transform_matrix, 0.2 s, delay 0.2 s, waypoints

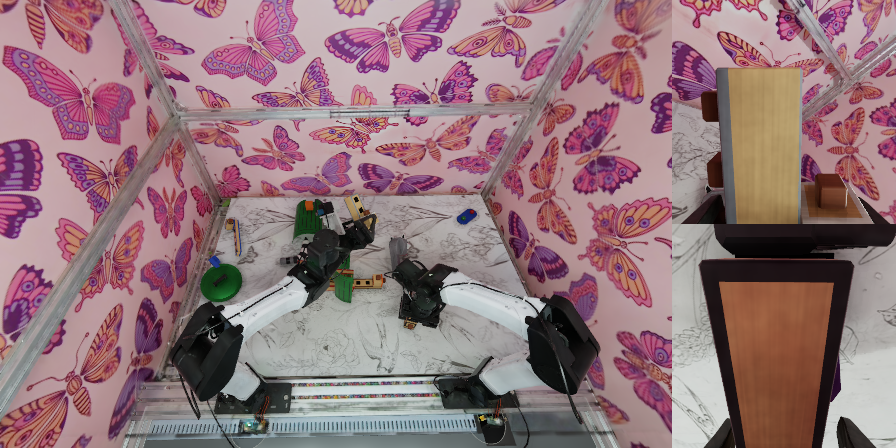R 187 -157 54, 0 0 -100, -27 -96 0, 57. L 379 -4 294, 81 -59 -3, -38 -57 73, 74. Camera -105 73 888, 62 0 -78, -2 -100 -1
right matrix: 0.963 -0.271 -0.004 0.187 -0.271 -0.963 0.002 -0.157 -0.005 -0.001 -1.000 0.054; gripper: 0.057
left matrix: 0.445 -0.382 0.810 0.379 0.580 -0.567 -0.585 -0.004 0.682 0.730 -0.031 0.294; gripper: 0.074

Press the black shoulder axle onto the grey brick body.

right matrix: 0.961 -0.275 -0.007 0.190 -0.275 -0.961 0.003 -0.154 -0.008 -0.001 -1.000 0.052
left matrix: 0.446 -0.381 0.810 0.379 0.576 -0.571 -0.585 -0.004 0.685 0.728 -0.035 0.295; gripper: 0.033
